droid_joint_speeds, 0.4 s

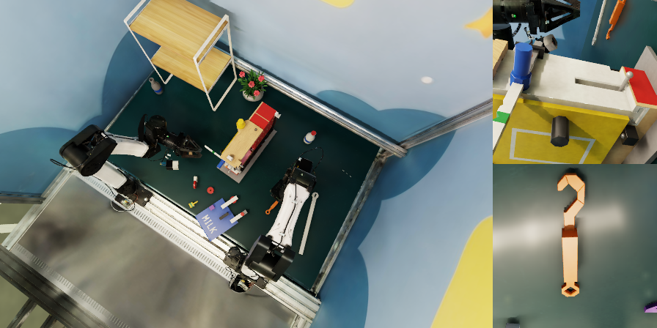R joints 6 108 87 -82 -2 16, 298 -272 101, -23 -1 -97, -19 -98 5, 30. L joints -6 98 25 55 72 95, 283 111 113, 16 -98 -9, -25 5 -97, 49. Camera 183 -180 1007, 18 11 -98, 53 -84 1

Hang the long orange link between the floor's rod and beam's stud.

[-0.06, 0.08, 0.06, -0.03, -0.01, -0.02, 0.66, 0.00, 0.00, 0.01, 0.00, 0.00, 0.00, 0.45]
